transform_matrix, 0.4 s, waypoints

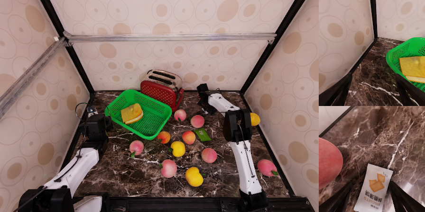R 574 -282 15, 35 -41 -84, -78 -63 -2, 78. L 360 389 177, 77 48 -42, 47 -87 -14, 91. Camera -54 62 800, 64 0 -77, 0 -100 0
right matrix: 0.522 -0.777 0.351 0.574 -0.660 -0.629 -0.411 -0.282 0.541 -0.017 -0.841 0.015; gripper: 0.078
left matrix: 0.428 0.473 0.770 0.360 0.093 -0.871 0.483 0.389 0.899 -0.135 -0.417 0.177; gripper: 0.091

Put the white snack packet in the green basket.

right matrix: 0.525 -0.777 0.346 0.573 -0.660 -0.629 -0.411 -0.283 0.537 -0.013 -0.844 0.014; gripper: 0.073
left matrix: 0.428 0.473 0.770 0.360 0.093 -0.871 0.483 0.389 0.899 -0.135 -0.416 0.177
